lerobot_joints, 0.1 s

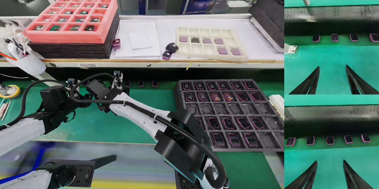R joints 55 134 109 -35 42 47, 407 92 97, 76 -6 -65, -7 -100 1, 60. L joints 1 82 33 8 0 0, 372 305 80, 75 1 -66, 2 -100 0, 60. Camera 119 -40 565, 48 3 -88, 3 -100 -2
{"right_j1.pos": 55.3, "right_j2.pos": 133.7, "right_j3.pos": 109.2, "right_j4.pos": -35.2, "right_j5.pos": 41.7, "right_j6.pos": 47.3, "right_grip.pos": 65, "left_j1.pos": 0.5, "left_j2.pos": 82.2, "left_j3.pos": 32.6, "left_j4.pos": 8.2, "left_j5.pos": 0.2, "left_j6.pos": -0.2, "left_grip.pos": 66}

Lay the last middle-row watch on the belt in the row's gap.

{"done": true}
